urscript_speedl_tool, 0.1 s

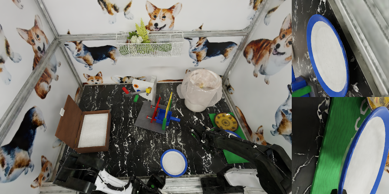R 407 816 323, 68 69 25, 61 -72 31, 4. L 72 839 167, 57 58 58, -39 81 -43, 28. Camera 894, -1 77 63, 100 1 0

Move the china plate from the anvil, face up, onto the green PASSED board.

speedl(in_tool([0.000, 0.002, 0.058, -0.06, -0.26, 0.31]), a=5) # right
rq_move(255) # right
speedl(in_tool([0.000, 0.000, 0.000, 0.00, 0.00, 0.00]), a=5) # left
rq_move(179) # left
